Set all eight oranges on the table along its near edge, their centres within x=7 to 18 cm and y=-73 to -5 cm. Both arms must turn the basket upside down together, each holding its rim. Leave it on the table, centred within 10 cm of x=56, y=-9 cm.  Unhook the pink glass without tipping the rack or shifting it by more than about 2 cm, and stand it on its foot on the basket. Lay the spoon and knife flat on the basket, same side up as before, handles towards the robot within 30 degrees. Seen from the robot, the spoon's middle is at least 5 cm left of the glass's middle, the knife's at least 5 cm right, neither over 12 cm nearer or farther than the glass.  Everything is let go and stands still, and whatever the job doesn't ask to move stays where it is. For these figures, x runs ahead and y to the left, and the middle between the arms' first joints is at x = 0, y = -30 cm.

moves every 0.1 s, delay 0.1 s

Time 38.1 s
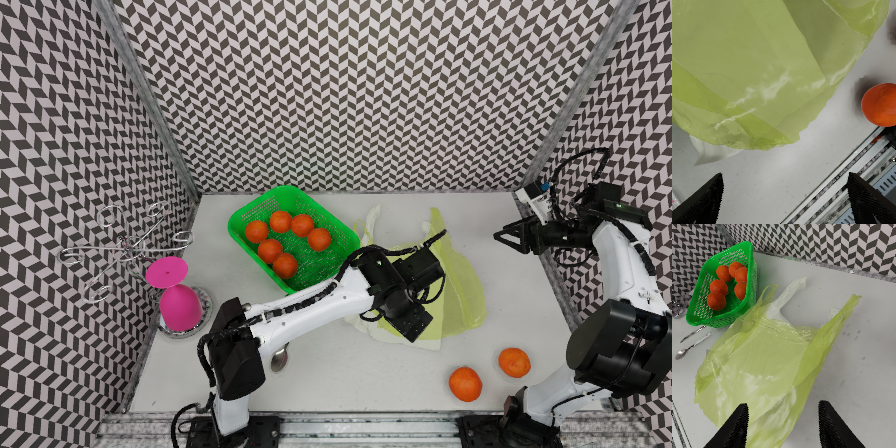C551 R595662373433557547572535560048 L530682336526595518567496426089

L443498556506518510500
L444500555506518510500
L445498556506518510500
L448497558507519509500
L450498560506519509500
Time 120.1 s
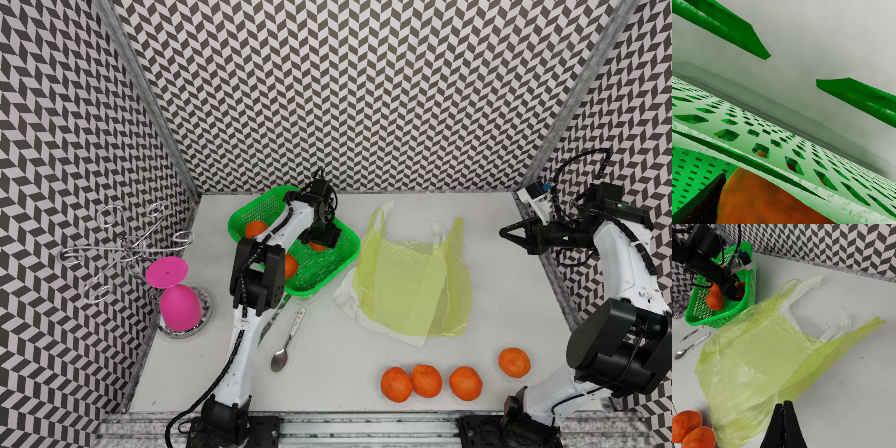C551 R596663373433557547572535560000 L487720409509596525595500467081

L500498498500500500490
L500498498500500500490
L499497497499500500490
L499497497499500500490
L499497497499500500490
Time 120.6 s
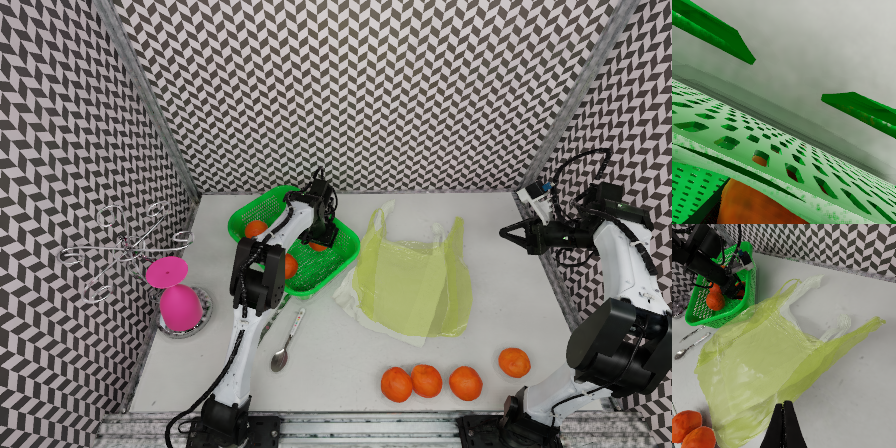C551 R596663373433557547572535560000 L487720409509596526595500467065

L499497497499500500490
L499497497499500500490
L499497497499500500495
L499497497499500500495
L499497497499500500495
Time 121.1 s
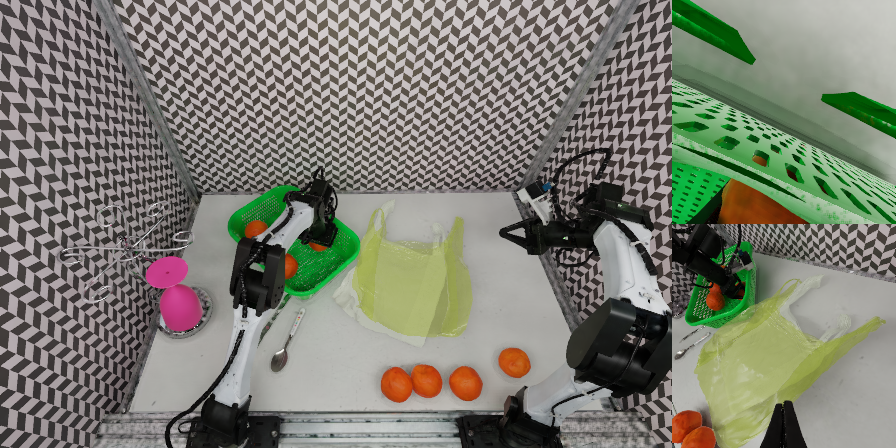C551 R596663373433557547572535560000 L487720409509596526595500467063

L499497497499500500505
L499497498
L499497498
L499497498
L499497498
L499497498
L499497498
L500497498
L500498499
L500498500
hold
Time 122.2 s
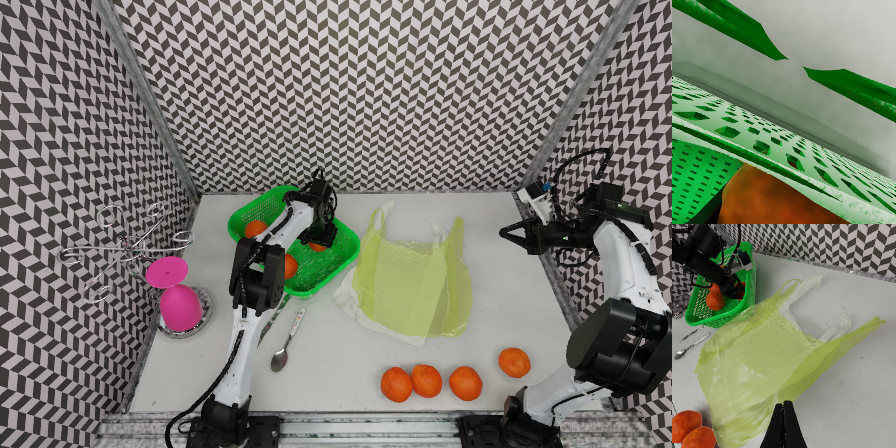C551 R596663373433557547572535560000 L487720409509596525594500467063

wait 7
L499481497
L497465492
L496449489
L497438491503500499500
L501433489504502500500
L504434485504504500500
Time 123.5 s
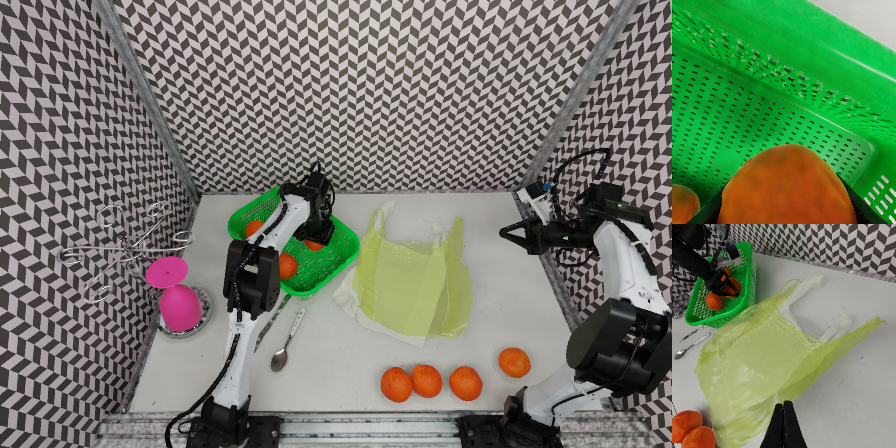C551 R596663373433557547572535560000 L484705402508597522594500467063

L512438471503511502500
L518442460502516504500
L529453446502524505500
L533463437503528506500
L533481428503531507500
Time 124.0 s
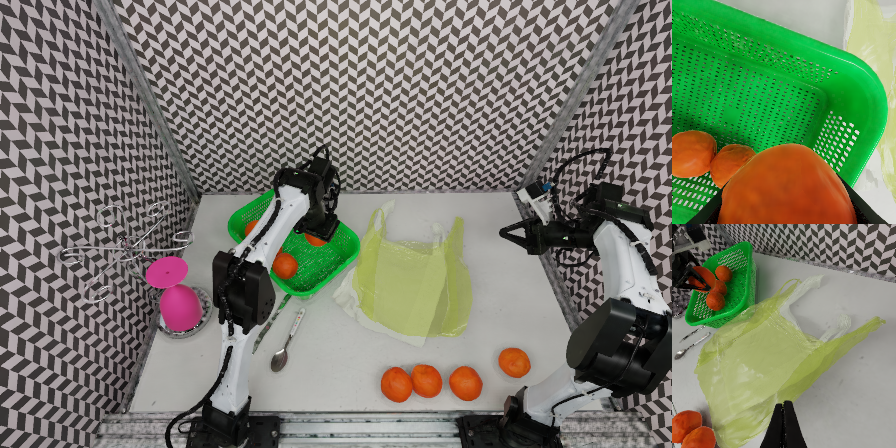C551 R596663373433557547572535560000 L489686387509597520588502453063

L533492429504532507500
L534499431505532506500
L536500436506532505500
L534499438508533503500
L532499439508535503500
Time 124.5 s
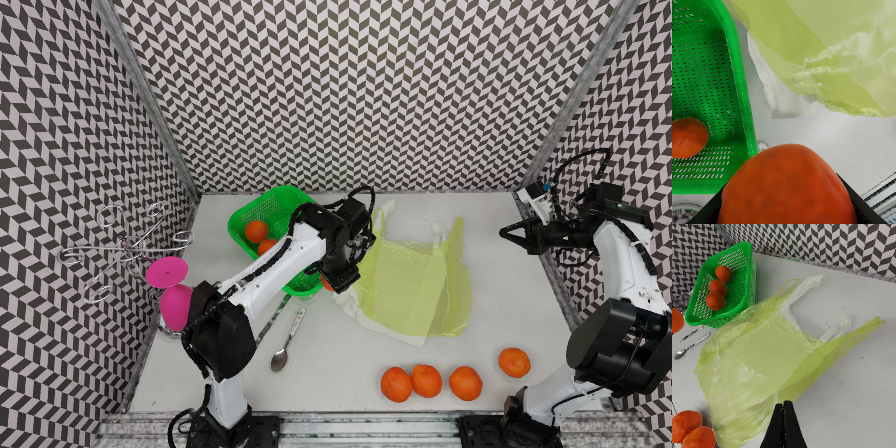C551 R596663373433557547572535560000 L502684349507599513556507417063

L528499438508536502500
L528498439508537502500
L527503438508538502500
L528507437508539502500
L524524459506528501500
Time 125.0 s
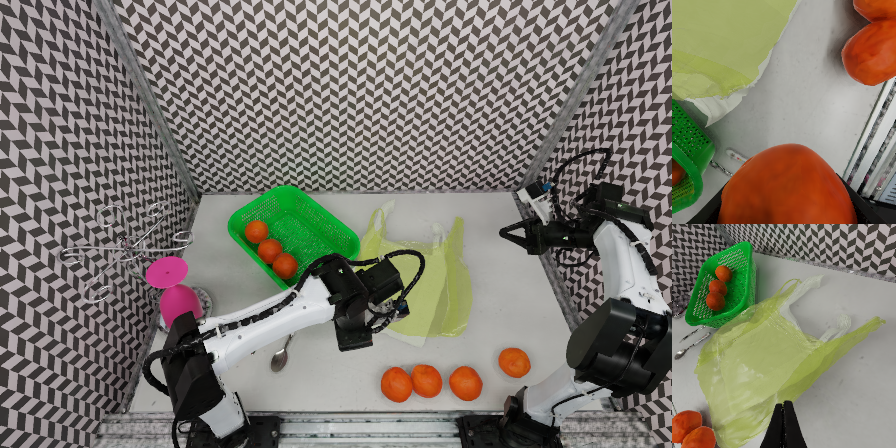C551 R596663373433557547572535560000 L510686318508599513507513401063

L522538483505516499500
L520549507505506497500
L524552515505502495500
L527554518505502494500
L528556521505501494500
